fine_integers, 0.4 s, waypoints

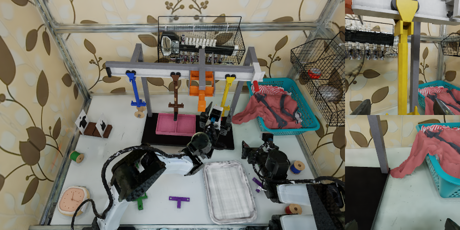R 341 -292 106, 96 2 -29, 1 -100 -4, 94. L 388 -121 291, 87 -39 30, -42 -91 1, 69. Camera -115 49 881, 62 2 -78, 0 -100 -2
34084,-29238,10641,-24899,277,-18514,9380,38808,-12098,29140,16397,-3480,22319,6897

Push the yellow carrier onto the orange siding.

34085,-29238,10644,-24898,278,-18515,9380,43243,-14215,28635,16500,-3607,22274,6776
